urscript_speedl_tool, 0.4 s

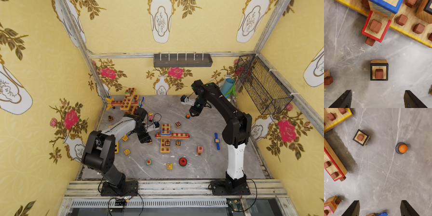R 201 702 553, -13 98 14, 50 -5 87, 47. L -114 797 428, 25 96 10, 38 0 -92, 64. Camera 882, -1 76 65, 100 2 0

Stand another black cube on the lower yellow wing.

speedl(in_tool([0.000, 0.000, 0.000, 0.00, 0.00, 0.00]), a=5) # right
rq_move(119) # right
speedl(in_tool([-0.001, 0.001, -0.001, 0.00, 0.00, 0.00]), a=5) # left
rq_move(72) # left
